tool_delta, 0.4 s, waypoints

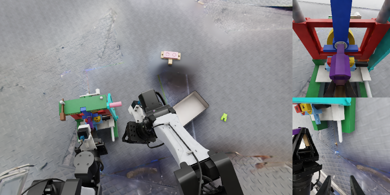R -63 727 119, -59 79 -16, 79 61 6, 33. L -202 751 152, -16 40 90, 99 0 17, 14. Camera 875, 0 93 36, 100 0 0

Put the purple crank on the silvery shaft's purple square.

R500500500500500500499 L505500508500500500486
